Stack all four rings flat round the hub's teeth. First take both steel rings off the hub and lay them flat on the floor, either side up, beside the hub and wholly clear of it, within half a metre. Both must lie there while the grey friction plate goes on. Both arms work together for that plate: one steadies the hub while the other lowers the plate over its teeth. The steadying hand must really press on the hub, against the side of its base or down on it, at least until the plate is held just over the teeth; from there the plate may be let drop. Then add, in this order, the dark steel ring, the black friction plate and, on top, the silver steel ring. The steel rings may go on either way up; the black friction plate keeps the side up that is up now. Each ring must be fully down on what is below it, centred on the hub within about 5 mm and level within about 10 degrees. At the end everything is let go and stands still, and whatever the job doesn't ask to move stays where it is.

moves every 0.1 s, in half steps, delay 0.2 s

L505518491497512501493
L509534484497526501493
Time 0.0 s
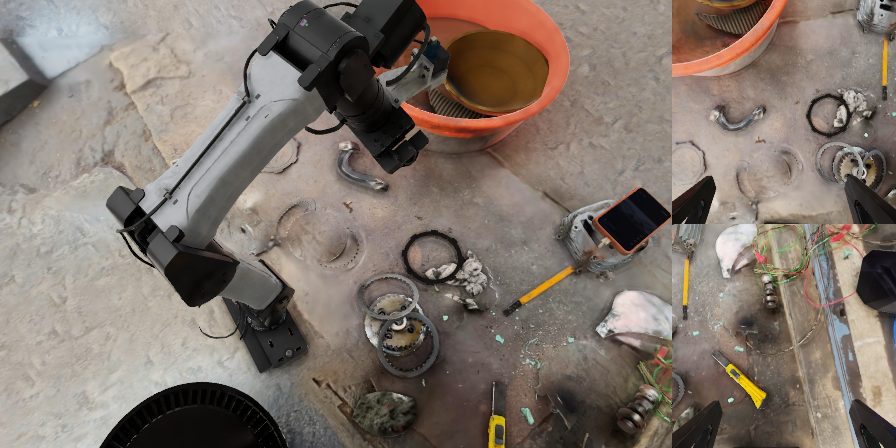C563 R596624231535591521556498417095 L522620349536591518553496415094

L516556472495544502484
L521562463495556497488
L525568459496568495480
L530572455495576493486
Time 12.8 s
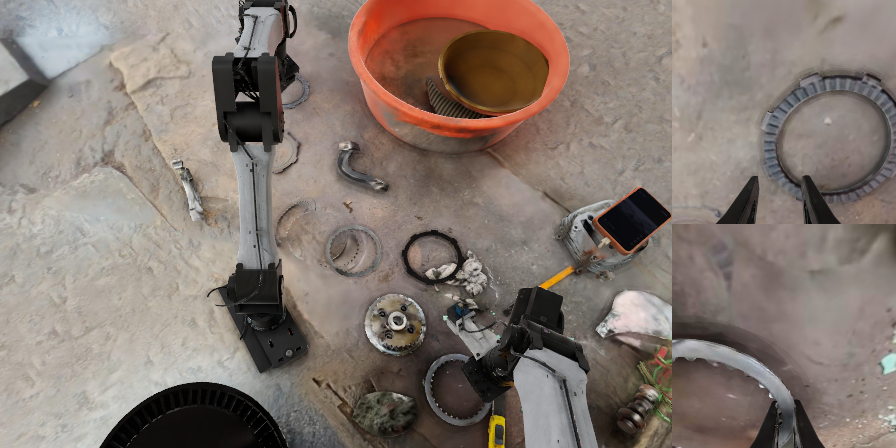C563 R561696274503600496585500553012 L459690433495599514575494566032

R493502489 L495502502
R493502489
R493502489
R494502490
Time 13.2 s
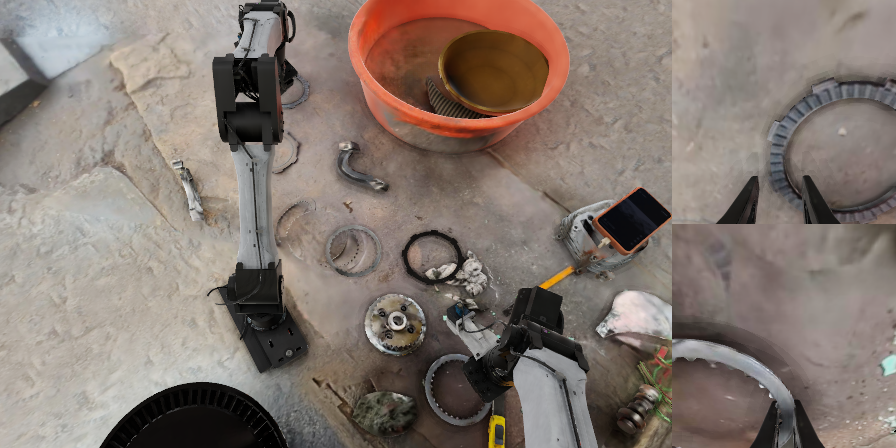C563 R561697274503600496585500553012 L458692433494599513575496566032

R494500490
R497500494
R498498496
hold
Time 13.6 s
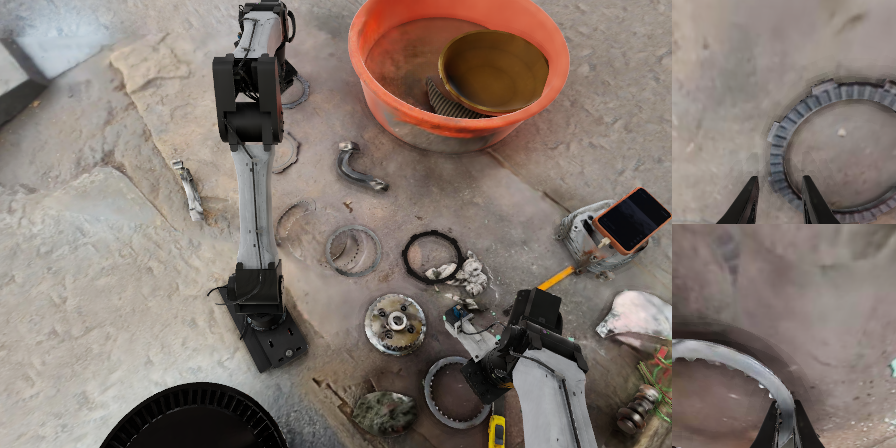C563 R560697273502600494584501554012 L458692433494599513575496566032

hold
hold
hold
hold
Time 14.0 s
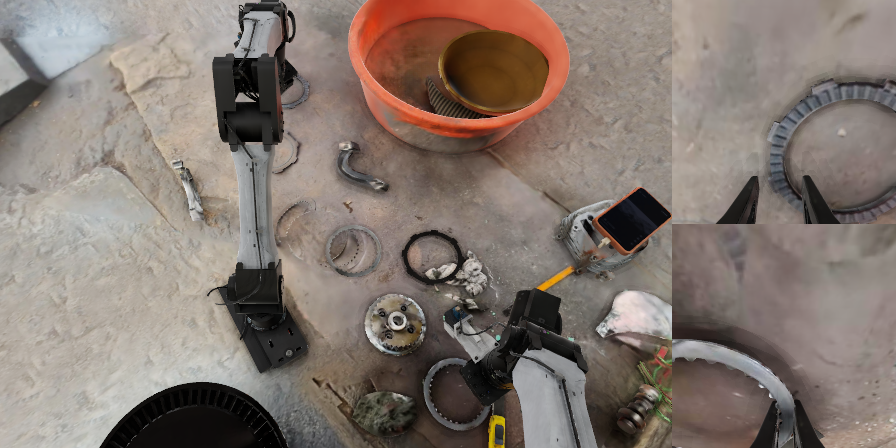C563 R560697273501600494584502554012 L458692433494599513575496566032

R501498503501500498514 L494502503503500499500
R501498503501500498510 L486504508
R501492503501500498511 L485508510505500498500
R502486501 L486506513508500498500
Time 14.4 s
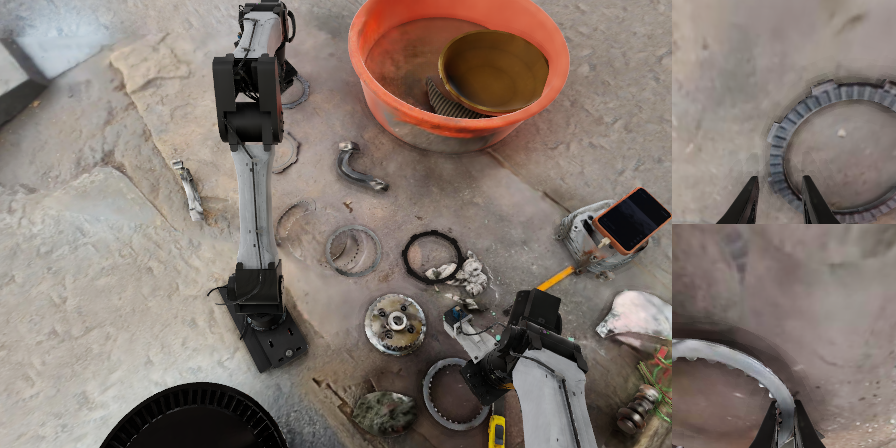C563 R559697273501600494584502554022 L457692433494599513574496567032

R502462501501500498506 L492516509505500498500
R502440504501500498505 L500516509
R501434510511498504510 L503514511505502498500
R498438515524496511507 L503518511505502498500
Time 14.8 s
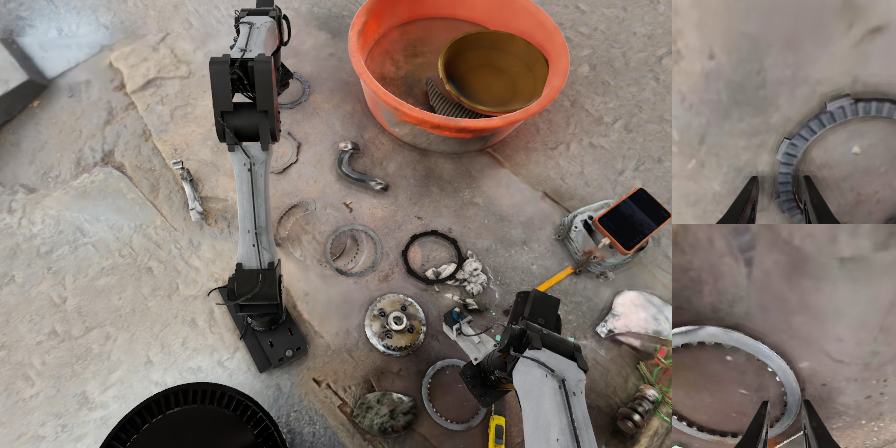C563 R559695271500600491584505554027 L455694433494599514574495568032

R482454515534492522514 L503518511505502498500
R471466518541490530510 L503520511
R457478524548486537517 L503520511505502498495
R450482536556484539513 L503520511504502498495
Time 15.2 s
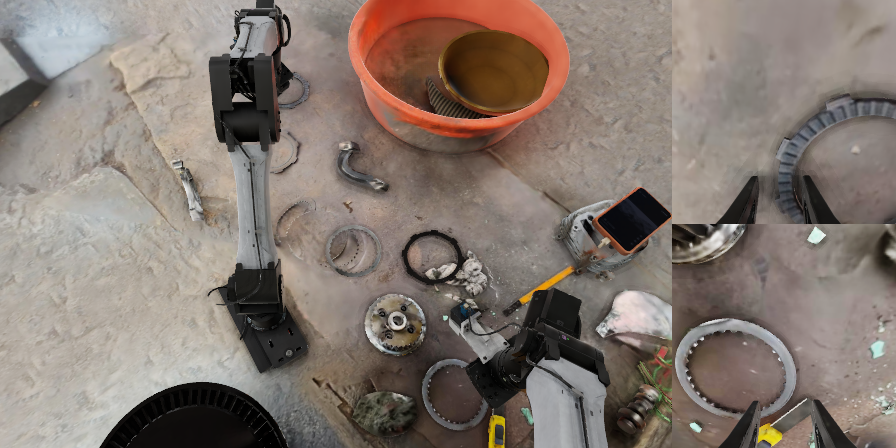C563 R557688273492600503583505556044 L455694433494599515574495568032

R449484545562482540519 L503518511504502498469
R451482550567482540512 L505516512505502496472
R451480555569482541514 L505514507502502497490
R452478556571482541508 L506512506502502497490
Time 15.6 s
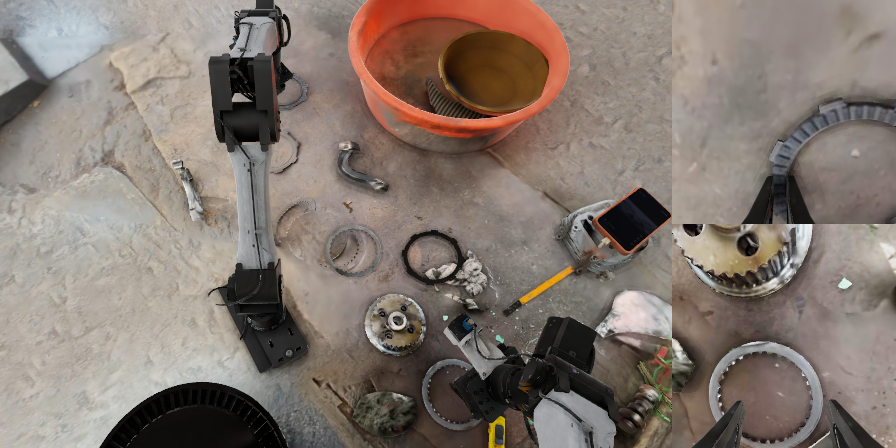C563 R549687274470593523578509562067 L455694434493598516574495567011

R455478555570482540500 L506498506502502497490
R459480552568484539500 L506486506
R466486547561486535500 L507460504
R470492541554488531500 L507434504
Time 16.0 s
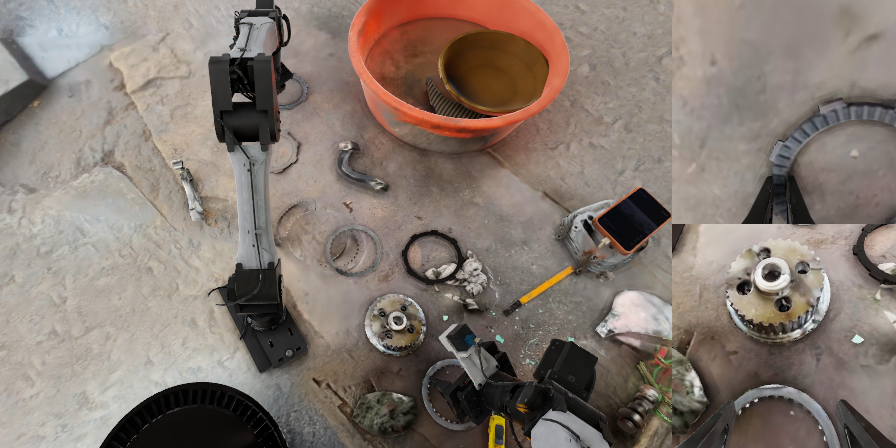C563 R541686278450575544572507569074 L455694434493598516574495567011

R480490535543490522500 L517424482502512497490
R490488529537494516500 L527428456501524498490
R497486521526496510500 L545438413497538498490
R498490515518498505500 L560422403505550498490
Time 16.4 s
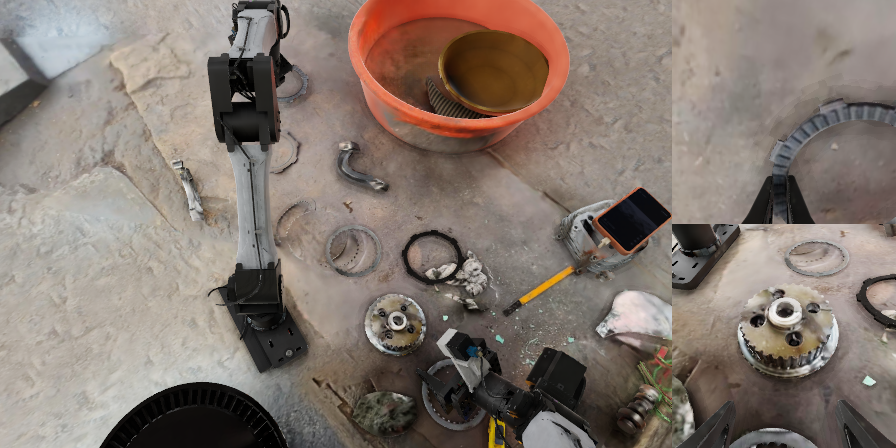C563 R537686282439558554568503573074 L455690432494599515576495565011

R501492510511498504500 L577412401515560497490
R501496507508498502500 L589416401518568496490
R500498504507498504500 L591428397518570496490
R502498505505500503500 L588442394516570495490
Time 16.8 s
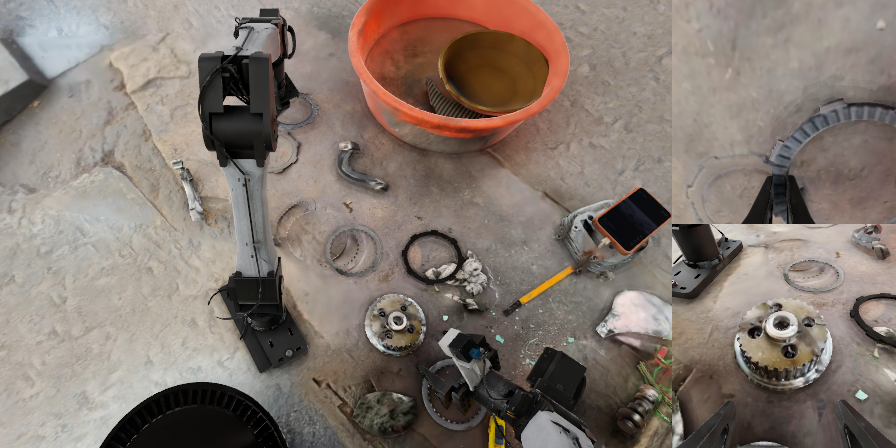C563 R537685283438554557568500574074 L464685410498599510589497545011

R502498505 L587450388514570496490
R502498504 L588452386512570495490
L589454385512572495490
L587458379510570494490
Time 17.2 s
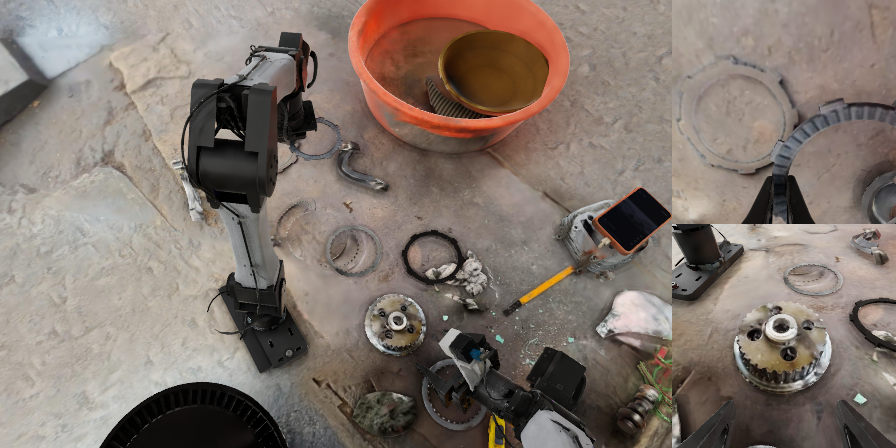C563 R537685283437552558567498574074 L477680389502599512599496513011

L584464373507570495490
L583468370506568494490
L580472364502568497490
L578476358499566497490
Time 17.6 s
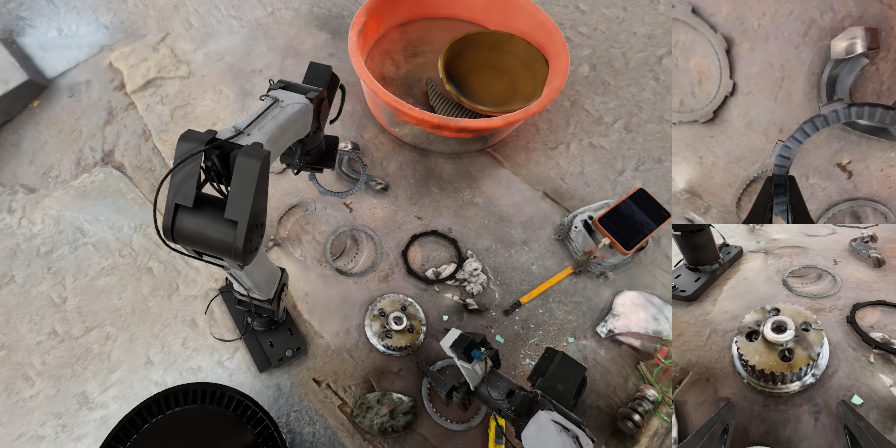C563 R537685283438552558567498574074 L492677369508599513597496476011

L574480353499564497490
L571484351498562499490
L566486351498560499490
L564488355496556500490
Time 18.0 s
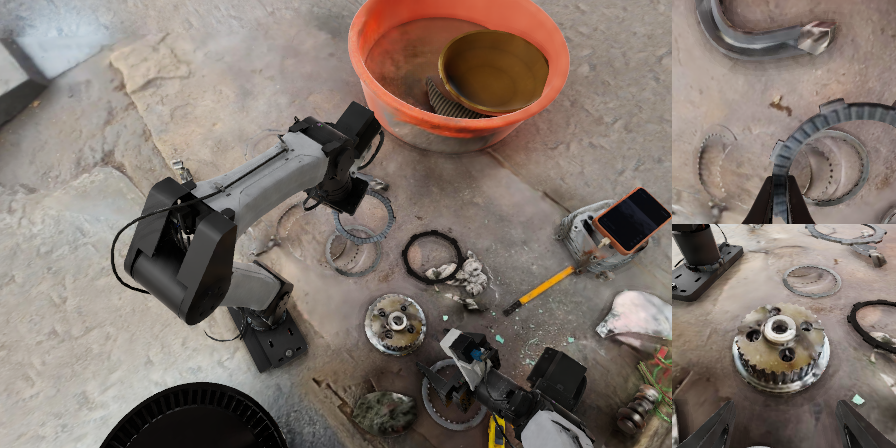C563 R537685283437552558567498574074 L507675346513599510581495441011

L556490361497550501490
L551492370497544501490
L542494393500534500490
L536496412500526500490
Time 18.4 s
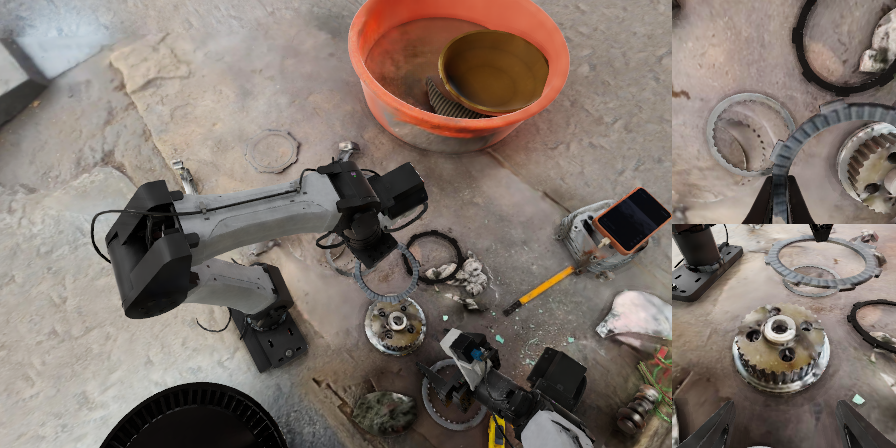C563 R537685283437552558567499574074 L519674322514599503554495416011

L527498444501516498490
L526494462501510494490
L523486483501504489490
L518484492501500489490
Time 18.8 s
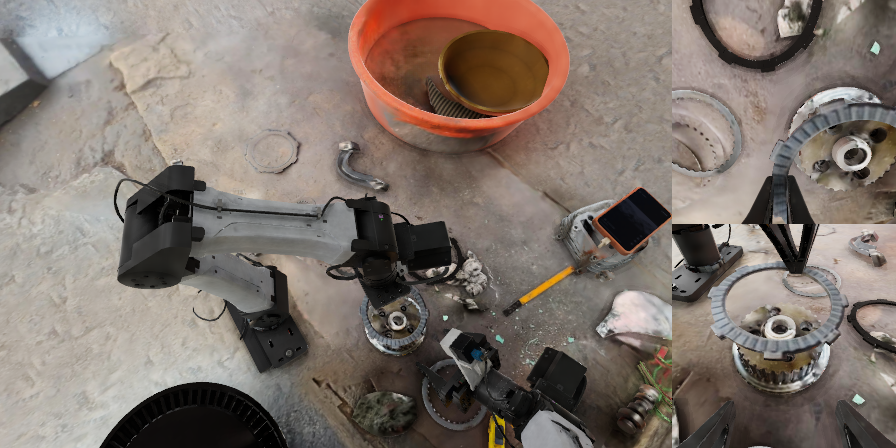C563 R537685283437552558567499574074 L523677309511599500541496409011

L513482498500500491490
L508484498501500494490
L508484498501500494490
L508484498501500494490
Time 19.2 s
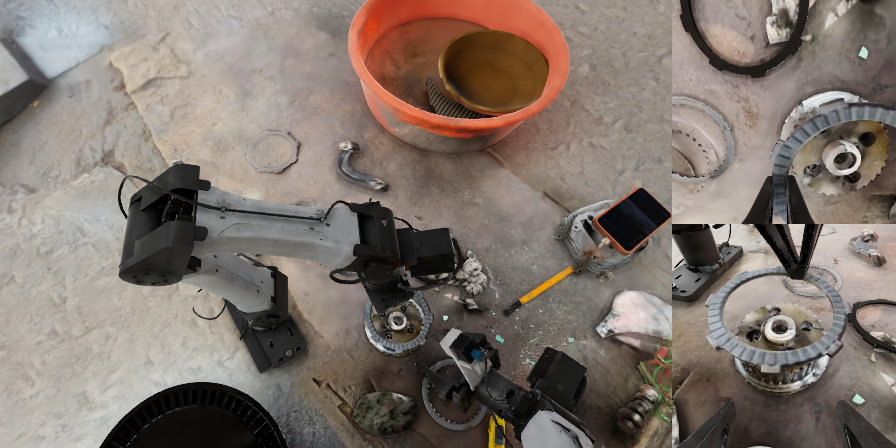C563 R537685283437552558567499574074 L524677309512599500540495409011

L508484498501500494490
L508484498501500494490
L505486498
L503492499
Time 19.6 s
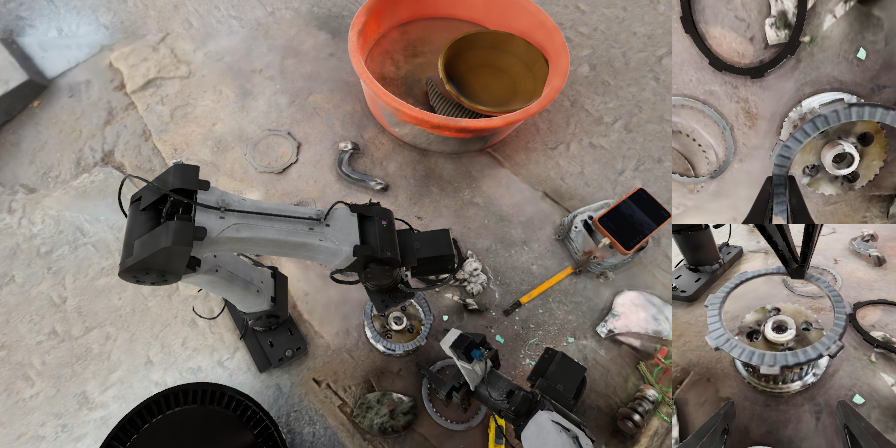C563 R537685283437552558567499574074 L525676308514599501540495409011

hold
hold
hold
R484508512
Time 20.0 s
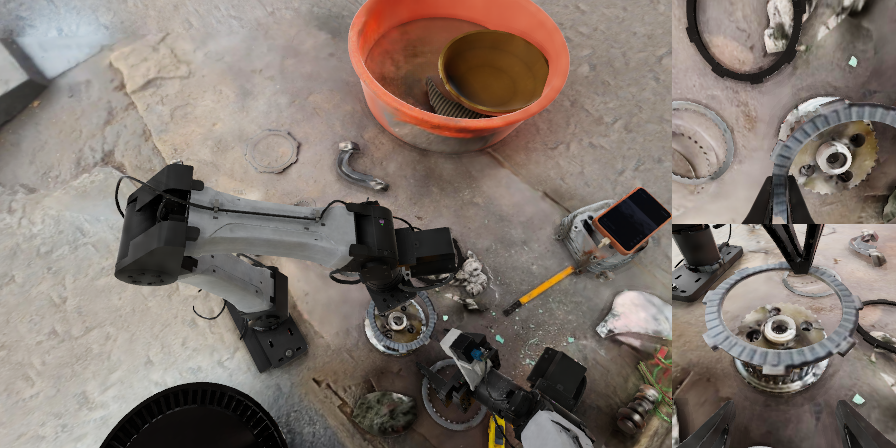C563 R537685283437552558567499574074 L525675308515599501540495409011

R467516525 L497502501498500499490
R464520530500500500496
R468518537 L497502501
R490510534505502496482 L496504500497500498490
R499506527506504494484 L496506500
